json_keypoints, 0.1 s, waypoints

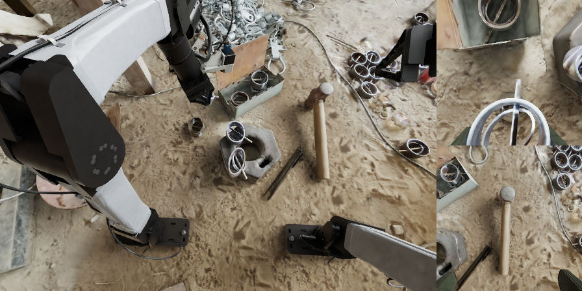R 280 -272 307, 49 1 -87, 2 -100 1, 92. L 362 105 136, 5 -21 -98, -89 -45 5, 62. Camera 38 26 542, 38 6 -92, 5 -100 -4
{"right": {"points": [221.7, -272.5, 411.9, 278.6, -215.7, 306.7, 281.3, -327.7, 307.3]}, "left": {"points": [356.5, 129.9, 253.2, 325.4, 86.7, 138.1, 399.0, 123.4, 133.8]}}

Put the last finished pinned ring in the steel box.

{"right": {"points": [221.7, -272.3, 412.1, 278.7, -215.4, 307.0, 281.4, -327.5, 307.5]}, "left": {"points": [359.3, 123.5, 280.5, 351.3, 93.1, 162.9, 389.8, 108.0, 163.7]}}
